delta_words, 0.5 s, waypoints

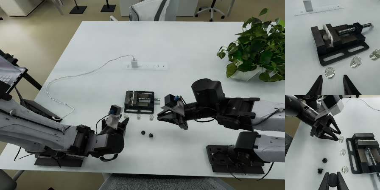R 65 440 193, -86 51 5, 6 0 100, 15. L -94 522 223, 38 47 80, 90 -1 -43, 37. Camera 563, -1 83 56, 100 1 0

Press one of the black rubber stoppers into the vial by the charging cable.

R right 0 close 6 L right 4 down 16 away 8 cw 1 close 1
